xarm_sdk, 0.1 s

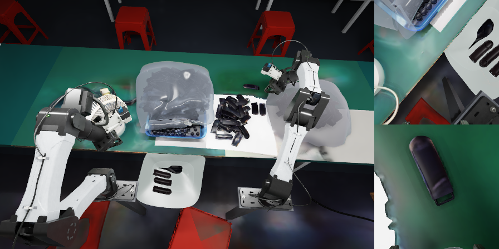R 546 -390 60, 31 37 -87, 86 -49 10, 61. L 137 260 212, 26 -31 -91, -75 -66 0, 41. Camera -154 9 842, 50 1 -87, 5 -100 2
right.set_servo_cartesian([546.5, -389.7, 59.8, 173.5, -28.4, 63.3])
right.set_gripper_position(561)
left.set_servo_cartesian([136.8, 259.8, 211.8, 179.9, -23.8, -48.9])
left.set_gripper_position(376)

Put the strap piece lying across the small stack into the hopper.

right.set_servo_cartesian([563.9, -353.7, 44.3, 174.3, -32.0, 65.1])
right.set_gripper_position(569)
left.set_servo_cartesian([137.0, 259.9, 211.6, 179.8, -23.8, -48.8])
left.set_gripper_position(379)
